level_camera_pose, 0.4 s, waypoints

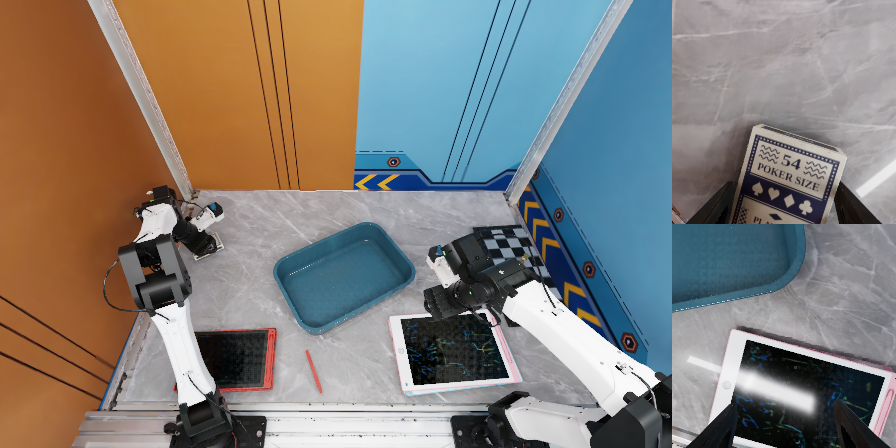R 248 724 371, -13 94 33, 94 1 34, 71. L -399 848 634, 21 92 32, 74 7 -67, 72. Camera 875, 0 77 64, 100 0 0
R562681343487594533594501534071 L400712409521592532574507433072

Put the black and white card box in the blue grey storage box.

R562681343488594533594500534070 L401706409517591539574514435061
